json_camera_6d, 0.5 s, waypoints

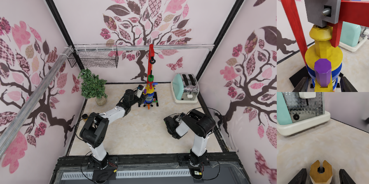R 362 218 935, 66 -38 65, 73 52 -44, 50. L 46 14 879, 67 -37 65, 72 56 -42, 48. Camera 894, -1 -65 -76
{"right": {"position": [0.362, 0.218, 0.935], "rotation": [0.170, -0.768, -0.617, 0.734, 0.517, -0.441], "gripper": 0.050}, "left": {"position": [0.046, 0.014, 0.879], "rotation": [0.204, -0.743, -0.637, 0.717, 0.556, -0.420], "gripper": 0.048}}

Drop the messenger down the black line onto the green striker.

{"right": {"position": [0.370, 0.217, 0.952], "rotation": [0.173, -0.773, -0.610, 0.744, 0.509, -0.434], "gripper": 0.051}, "left": {"position": [0.046, 0.014, 0.879], "rotation": [0.203, -0.742, -0.639, 0.716, 0.558, -0.421], "gripper": 0.049}}
